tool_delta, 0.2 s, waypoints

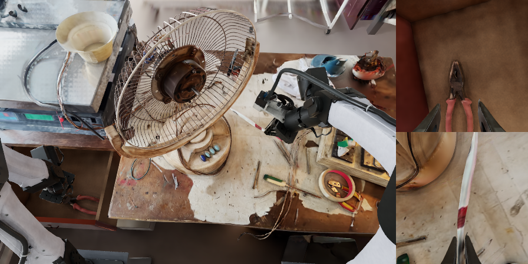R 191 657 330, -45 87 18, 52 9 85, 8. L -504 852 200, -41 91 2, 24 8 97, 43. Camera 960, -2 89 45, 100 3 0

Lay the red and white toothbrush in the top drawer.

R499449472492507548492 L471505438491490498501
